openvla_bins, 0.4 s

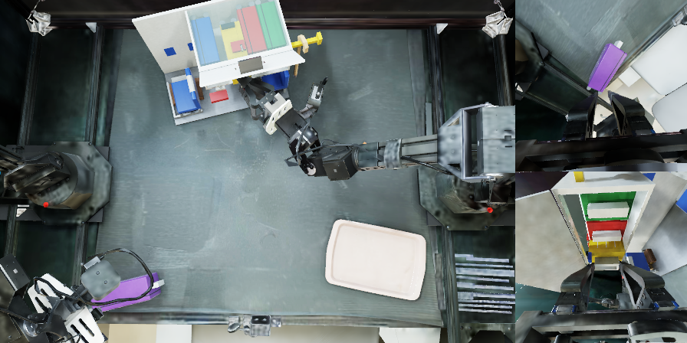R -31 -177 725, -65 -75 12, -1 16 99, 46. L -319 258 685, 3 17 98, 71 69 -14, 20. Camera 867, -1 -17 -99

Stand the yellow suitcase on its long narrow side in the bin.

128 127 128 128 128 128 140 128 128 128 128 128 128 82
